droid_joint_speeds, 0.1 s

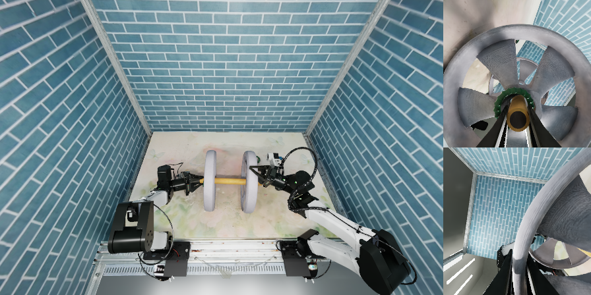R joints 27 61 27 44 -39 88, 250 -61 300, 40 91 13, 19 6 -98, 15. L joints 3 81 27 19 70 -89, 284 161 139, 32 -93 -20, 57 2 82, 29. Camera -109 75 879, 63 -2 -77, -1 -100 1

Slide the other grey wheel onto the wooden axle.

[-0.05, 0.16, -0.01, 0.20, -0.16, 0.03, 1.00, -0.04, -0.17, -0.04, -0.12, -0.19, -0.03, 1.00]
